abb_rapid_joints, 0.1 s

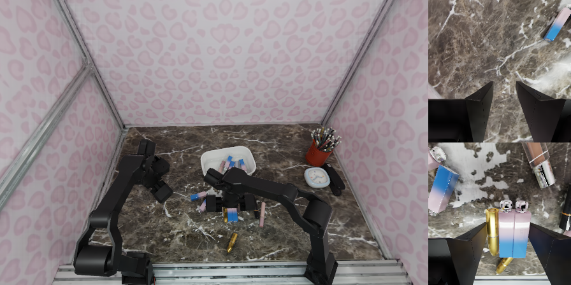R joints 3 114 85 -61 0 52, 223 -9 49, -1 0 -100, 1 -100 0, 50. L joints 52 83 66 -59 0 41, 298 282 131, 25 -1 -97, -69 -71 -17, 32. Camera -112 56 884, 64 -1 -77, -2 -100 0
T_ROB_R: MoveAbsJ [2.8,114.1,85.0,-61.2,-0.3,51.8], vmax, fine, tool0;
T_ROB_R: g_MoveTo 50.0;
T_ROB_L: MoveAbsJ [51.7,83.2,66.4,-59.0,-0.4,40.7], vmax, fine, tool0;
T_ROB_L: g_MoveTo 32.2;

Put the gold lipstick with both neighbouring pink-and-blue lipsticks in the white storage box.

T_ROB_R: MoveAbsJ [2.8,113.0,87.0,-64.0,-0.3,51.7], vmax, fine, tool0;
T_ROB_R: g_MoveTo 8.8;
T_ROB_L: g_MoveTo 31.7;
